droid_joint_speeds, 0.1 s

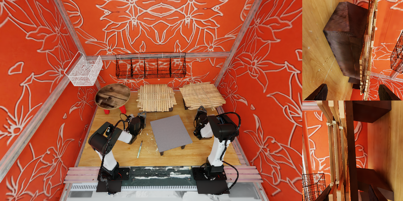R joints 3 111 28 79 21 92, 436 -339 111, 95 -30 -7, -6 4 -100, 48. L joints -31 100 28 54 -10 -93, 385 111 103, 90 -33 -28, 27 -9 96, 72. Camera -159 35 909, 66 2 -75, 0 -100 -3

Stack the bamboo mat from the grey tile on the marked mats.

[0.05, -0.15, 0.03, 0.07, 0.09, 0.00, 0.40, 0.00, 0.00, 0.00, 0.00, 0.00, 0.00, 0.22]
